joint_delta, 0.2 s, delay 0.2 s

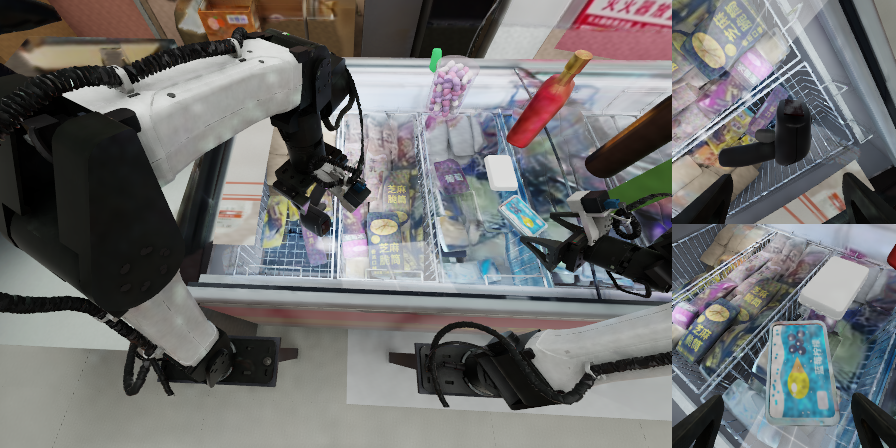R joints -58 114 58 -41 -56 -98, 272 -405 21, 67 50 -55, 59 -81 -1, 93. L joints -27 107 88 -75 6 99, 290 67 105, -11 -5 -99, -81 58 6, 78. Camera 23 10 545, 42 3 -90, 4 -100 -2

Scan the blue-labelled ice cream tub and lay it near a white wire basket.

R497467521467467496501 L501501501485495507501
